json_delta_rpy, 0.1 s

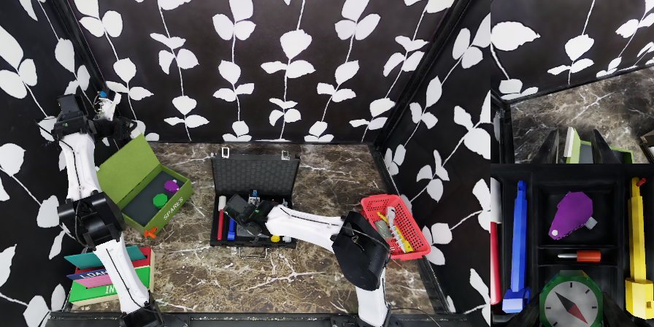R 293 20 65, 42 4 -91, -3 -100 -5, 50. L 549 435 296, 76 -39 -51, -36 -92 16, 32. Camera -114 51 893, 64 -1 -77, 0 -100 1

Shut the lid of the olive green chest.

{"right": {"position": {"x": 0.3, "y": 0.7, "z": -2.4}, "rotation": {"roll": 0.1, "pitch": -0.1, "yaw": 0.0}, "grip": 0.11}, "left": {"grip": 0.35}}
